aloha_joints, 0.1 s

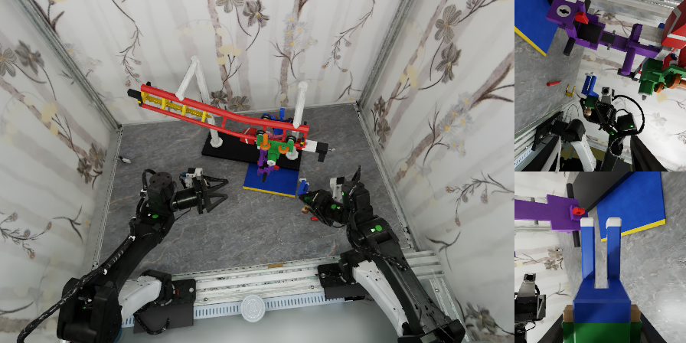R joints 14 31 30 -35 -26 64, 199 -179 176, 59 60 -54, -29 -48 -83, 51. L joints -19 64 32 14 54 -90, 247 75 227, 26 -94 -20, 26 -13 96, 61. Camera -129 -4 961, 50 -3 -86, -10 -99 -2
[-0.334, 1.115, 0.566, 0.251, 0.941, -1.566, 0.63, 0.237, 0.541, 0.522, -0.608, -0.457, 1.120, 0.53]

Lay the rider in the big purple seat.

[-0.333, 1.118, 0.580, 0.230, 0.960, -1.556, 0.64, 0.440, 0.541, 0.446, -0.373, -0.366, 1.394, 0.37]
